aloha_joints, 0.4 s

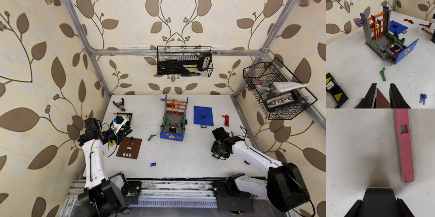R joints 18 70 34 -44 12 45, 207 -274 42, 23 -14 -96, -47 -88 1, 44. L joints 27 61 53 -60 62 65, 247 265 242, 57 -70 -43, -78 -63 0, 20. Camera -127 70 889, 63 1 -78, 1 -100 -1
[0.467, 1.058, 0.924, -1.043, 1.079, 1.131, 0.21, 0.314, 1.219, 0.591, -0.763, 0.207, 0.781, 0.47]

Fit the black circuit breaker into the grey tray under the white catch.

[0.467, 1.058, 0.924, -1.043, 1.079, 1.131, 0.22, 0.312, 1.198, 0.628, -0.818, 0.198, 0.781, 0.00]
